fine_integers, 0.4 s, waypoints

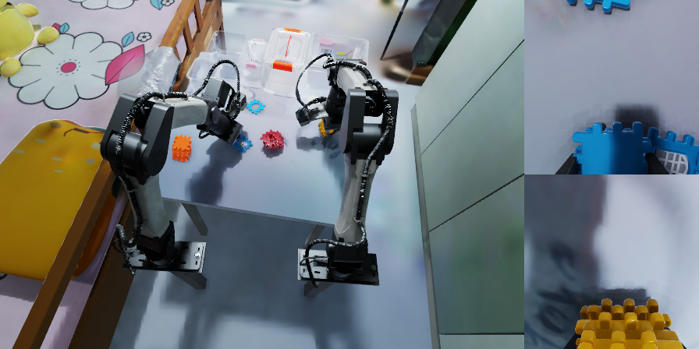R 437 -218 24, 0 0 -100, 98 19 0, 49. L 396 92 20, 35 -24 -90, -51 -86 4, 49. Camera -167 -38 828, 46 3 -89, 6 -100 0
43679,-21761,2446,-19969,-24227,-27,4877,39570,9225,2042,28276,-7647,6161,4853

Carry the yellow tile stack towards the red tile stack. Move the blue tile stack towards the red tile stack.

43679,-21761,2446,-19979,-24211,-25,3776,39981,8978,2515,28359,-7476,6750,3750
